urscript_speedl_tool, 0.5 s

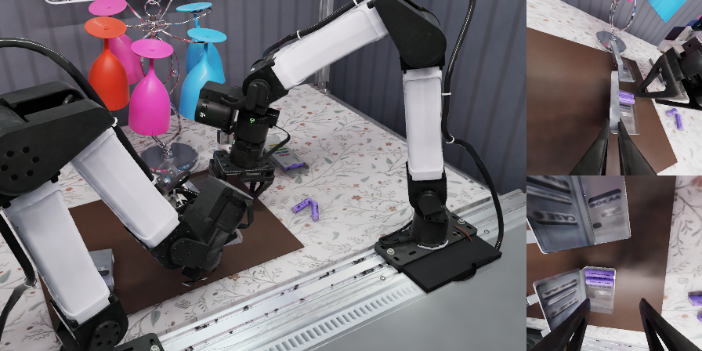R -53 563 809, -21 98 6, 91 17 38, 63. L -111 560 718, -14 44 89, 86 -40 33, 9. Camera 621, 0 54 84, 100 0 0

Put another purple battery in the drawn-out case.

speedl(in_tool([-0.020, 0.197, -0.007, -0.14, -0.01, -0.73]), a=5) # right
rq_move(61) # right
speedl(in_tool([0.000, 0.000, 0.000, 0.00, 0.00, 0.00]), a=5) # left
rq_move(242) # left
